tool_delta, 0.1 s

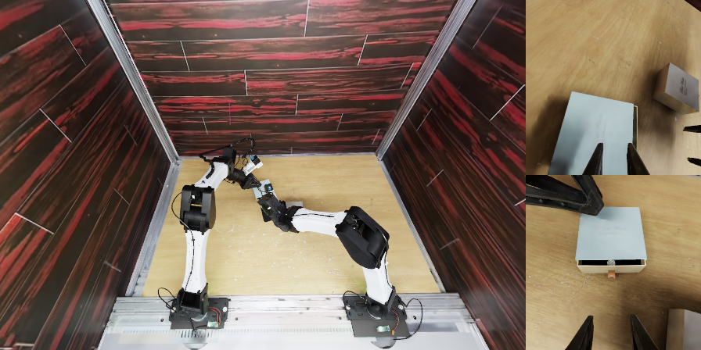R 12 826 495, -19 67 72, 96 -2 28, 34. L -42 803 602, 77 63 9, 37 -31 -88, 23. Camera 892, -2 78 63, 100 3 0

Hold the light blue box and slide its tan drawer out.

R514498508503503499499 L496497495495503492499
